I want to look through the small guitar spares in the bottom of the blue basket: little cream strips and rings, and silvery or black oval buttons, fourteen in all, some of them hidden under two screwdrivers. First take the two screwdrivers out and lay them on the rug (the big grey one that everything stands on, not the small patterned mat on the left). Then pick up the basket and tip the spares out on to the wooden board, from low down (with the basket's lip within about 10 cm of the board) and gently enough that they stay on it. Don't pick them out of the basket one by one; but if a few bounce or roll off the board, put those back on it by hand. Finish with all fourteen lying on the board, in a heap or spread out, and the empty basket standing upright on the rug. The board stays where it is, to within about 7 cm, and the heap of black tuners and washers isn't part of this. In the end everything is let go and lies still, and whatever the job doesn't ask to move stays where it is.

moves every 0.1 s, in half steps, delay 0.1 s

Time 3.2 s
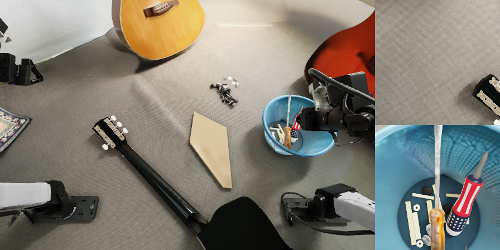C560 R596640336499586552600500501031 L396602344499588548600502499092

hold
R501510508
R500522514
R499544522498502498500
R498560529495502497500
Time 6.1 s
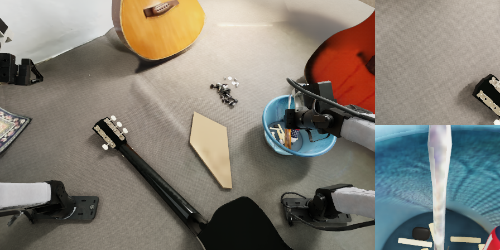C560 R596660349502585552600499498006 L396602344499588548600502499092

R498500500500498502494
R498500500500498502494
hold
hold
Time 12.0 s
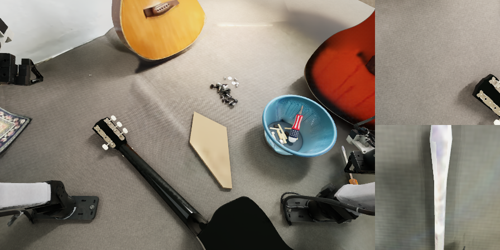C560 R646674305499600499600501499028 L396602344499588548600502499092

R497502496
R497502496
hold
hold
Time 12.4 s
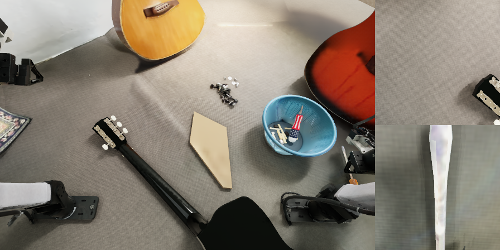C560 R646674304500600498600500498028 L396602344499588548600502499092

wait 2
R498486500502500502500
R498470502504502501500
R501444506508502499500
R513418516515504492500
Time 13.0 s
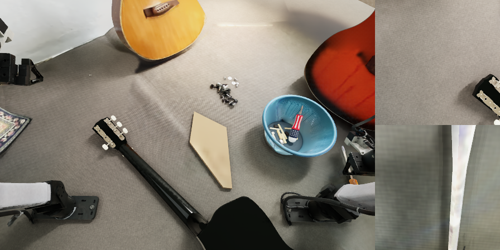C560 R643673302496600495600504498028 L396602344499588548600502499092

R520386527522504487508
R519370530526506488508
R509366535531508489508
R500370538535510489500
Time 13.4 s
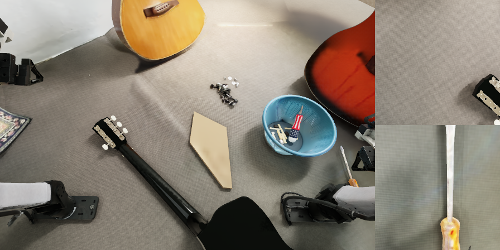C560 R643660302497600497600503498036 L396602344499588548600502499092

R483390545537512490500
R471406551539512492500
R454428558540512494500
R443442561540514496500
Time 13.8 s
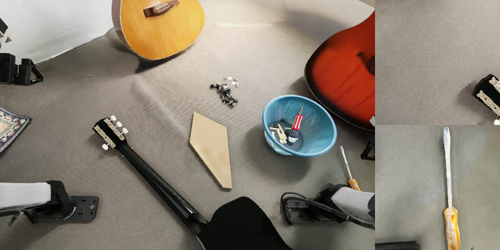C560 R639643307503599512600498493040 L396602344499588548600502499092

R434458561538516498500
R432474559538520500500
R429492553535520503500
R428500547531522505500
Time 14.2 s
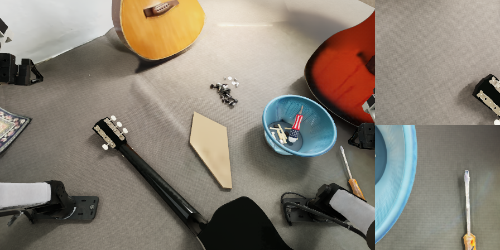C560 R629638317507595530600495491040 L396602344499588548600502499092

R434504542527524506500
R439504540527528504500
R447506536523528503500
R456506533520528501500
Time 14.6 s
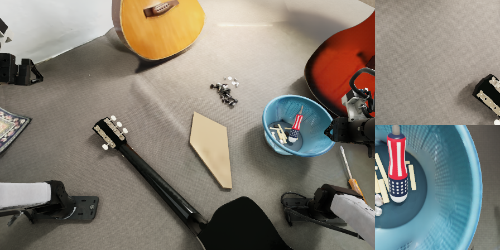C560 R615640325506590543599498489040 L396602344499588548600502499092

R479502521516526500500
R487502518514522498500
R487500520514518498500
R490498516512514498500
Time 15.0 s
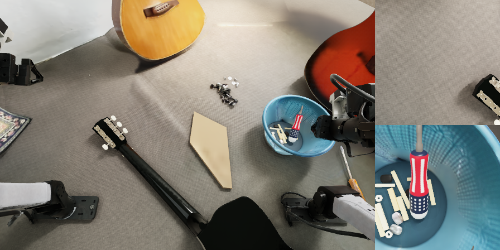C560 R609642329509587548598499482040 L396602344499588548600502499092

R492500513508514499500
R492502515508512499500
R492500515508510499500
R496502511506508499500
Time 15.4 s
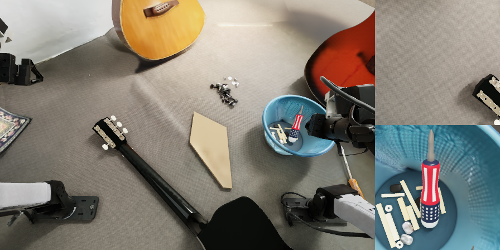C560 R605643331511585552598500479040 L396602344499588548600502499092

R496500513508506499500
R496498511508506497500
R496498511506506497500
R496500513506506497500
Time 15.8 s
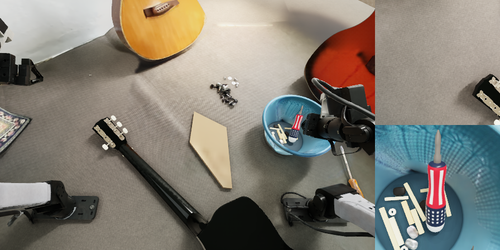C560 R603645332512584552597500477040 L396602344499588548600502499092

R500498510506506499500
R503496506506504499500
R505492505506504499500
R505492505
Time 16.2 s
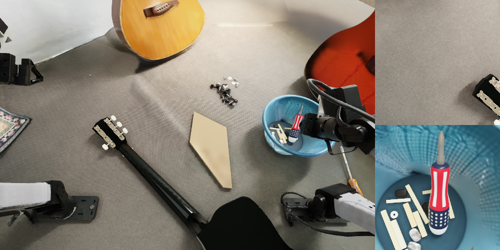C560 R602646333513584553597500476040 L396602344499588548600502499092

R505490505
R503490506
R503492504
R502492502
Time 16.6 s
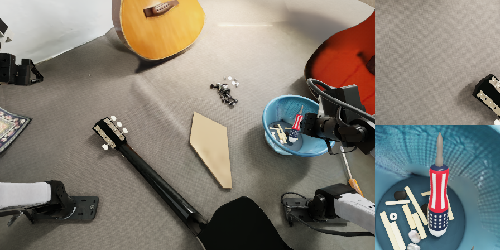C560 R603645334514584553597500475040 L396602344499588548600502499092

R502494502
R500496502
hold
hold
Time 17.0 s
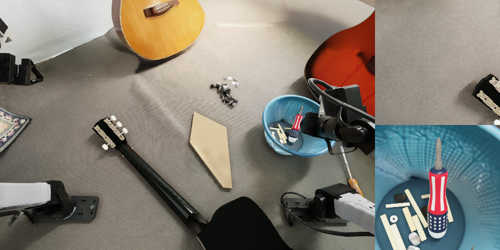C560 R603645334514583554597500475040 L396602344499588548600502499092

hold
R501510508
R502522516
R508546523496502499500
R512564526491502497500
R514570526490502498500
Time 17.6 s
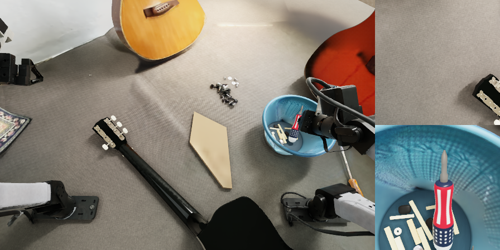C560 R603647338514581558596502474040 L396602344499588548600502499092

R513566522490500498500
R508548513490498498500
R505542509490496500500
R506538511494496501500
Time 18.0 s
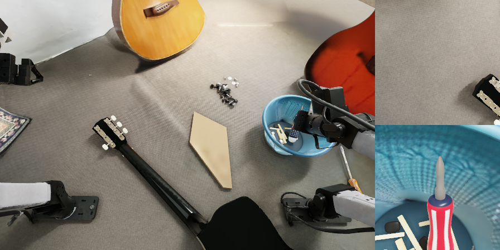C560 R605655343517581556596500472040 L396602344499588548600502499092

R505536507494496501500
R502536502492496501500
R501532504492496501500
R501530504492496501500
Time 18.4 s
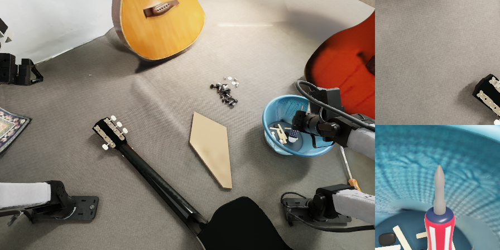C560 R606659345517581556596499471040 L396602344499588548600502499092

R502530502492496501500
R502528502492496503500
R500528500492496503500
R500526500492494503500
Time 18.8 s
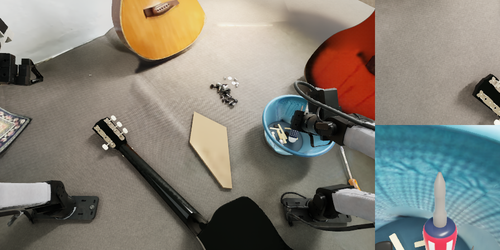C560 R606661347518581556596499471040 L396602344499588548600502499092

R500526500492494503500
R500524498492496503460
R497520496492496503460
R497518494494496503477
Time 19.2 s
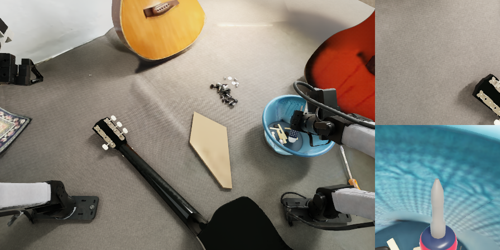C560 R606663348517581555596499472023 L396602344499588548600502499092

R497516494494496503477
R499518494492496503477
R499518492492496501490
R499516494492496501490
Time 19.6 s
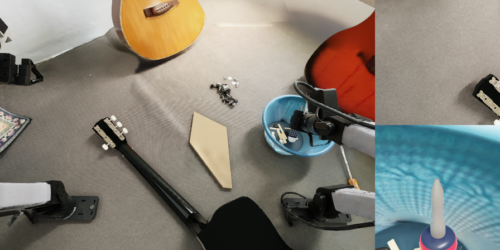C560 R606663348517581556596499472023 L396602344499588548600502499092

R499516492494498501490
R499516492494498501490
R499516492494498501490
R499516492494498501490
R499516492494498501490
R499516492494500501490
R499516492494500501490
R498516490494500501490
R498516490492500501490
R498516490492498501490
R499514492494498501490
R499500492494500501490
R499484492494500501490
R499452494494498501490
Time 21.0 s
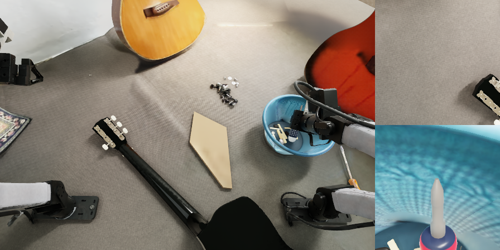C560 R606663348517582555596499473023 L396602344499588548600502499092

R498420502
R496370525505498503490
R494330541513496506490
R496362543519498505490
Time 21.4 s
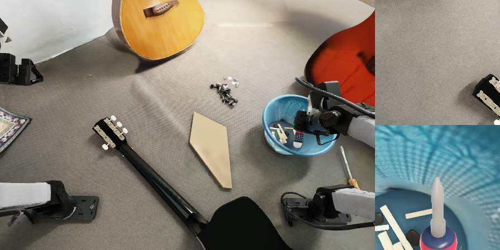C560 R607657342516590541597495474023 L396602344499588548600502499092

R492376542515496504490
R487380534503494504490
R479382562501494506490
R472398579501494506490
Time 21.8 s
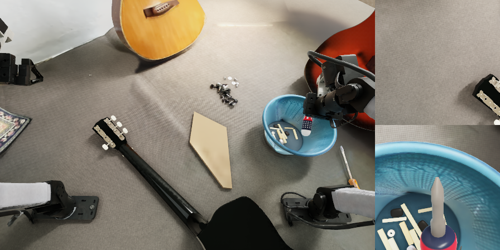C560 R606643345514591539597496476023 L396602344499588548600502499092

R464432584497492507490
R458450585497492505490
R454462586499492504490
R450464586499492506490
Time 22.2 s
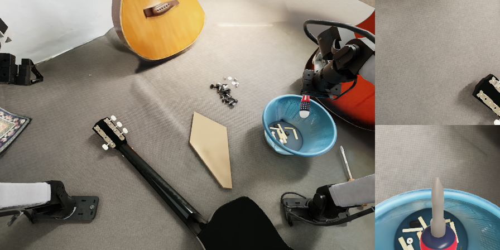C560 R602634359511594531598495479023 L396602344499588548600502499092

R452466586499494506490
R450468586499494506490
R450474584499494506490
R450480584499496506490
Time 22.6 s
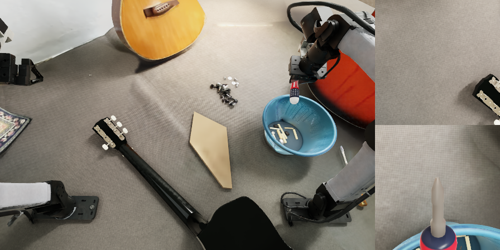C560 R596634370509597524598495482023 L396602344499588548600502499092

R451494580497496507490
R451504578497496507490
R457522565499496506490
R460534557499496506490
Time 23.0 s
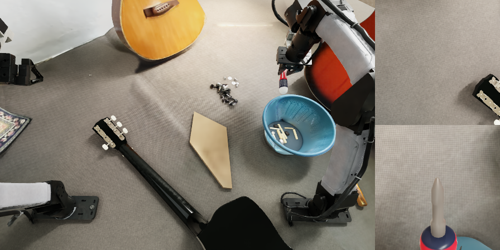C560 R590639384507599515599496486023 L396602344499588548600502499092

R469544537499496506490
R474548528501496506490
R478554517501496504490
R484566502496496503490
